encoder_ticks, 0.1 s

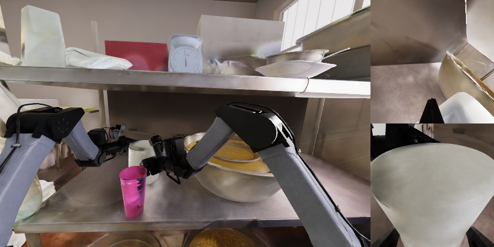R joints 44 127 74 38 0 -1, 433 115 100, 69 67 -27, 70 -72 0, 86. L joints 4 132 75 64 58 -44, 549 203 149, 58 -82 4, -65 -43 63, 0. Camera -140 -6 391, 98 -5 -19, -5 -100 3
2551,3491,2889,2477,2049,2037,86,2089,3554,2898,2775,2707,1547,0

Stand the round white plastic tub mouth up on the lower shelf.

2552,3492,2886,2490,2055,2039,86,2074,3528,2845,2815,2694,1547,0
